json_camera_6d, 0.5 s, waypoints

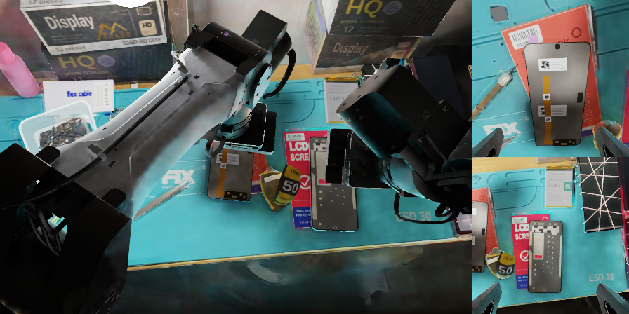R 179 -3 539, -2 -7 100, 100 4 3, 95. L -13 -27 636, -4 28 96, 99 12 1, 91. Camera 653, 5 -35 -94
{"right": {"position": [0.179, -0.003, 0.539], "rotation": [0.042, -0.996, -0.073, 0.999, 0.040, 0.026], "gripper": 0.095}, "left": {"position": [-0.013, -0.027, 0.636], "rotation": [0.118, -0.952, 0.282, 0.992, 0.125, 0.007], "gripper": 0.091}}

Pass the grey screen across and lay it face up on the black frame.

{"right": {"position": [0.179, -0.003, 0.539], "rotation": [0.042, -0.996, -0.073, 0.999, 0.040, 0.026], "gripper": 0.095}, "left": {"position": [-0.006, -0.004, 0.662], "rotation": [0.088, -0.954, 0.286, 0.995, 0.099, 0.025], "gripper": 0.090}}
